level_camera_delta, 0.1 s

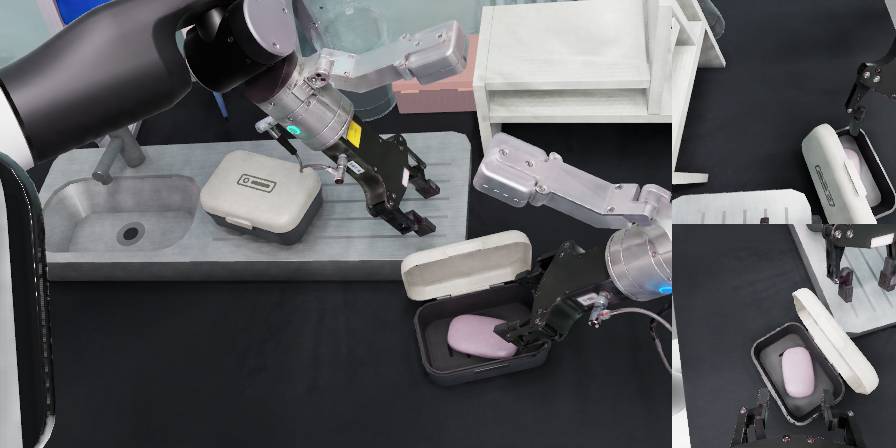R 27 655 402, -60 74 28, 44 2 90, 50. L -55 648 527, 49 87 -7, -16 1 -99, 41. Camera 760, -17 77 61, 98 22 0

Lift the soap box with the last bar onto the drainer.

R539489497503488502490 L506501464499500500499
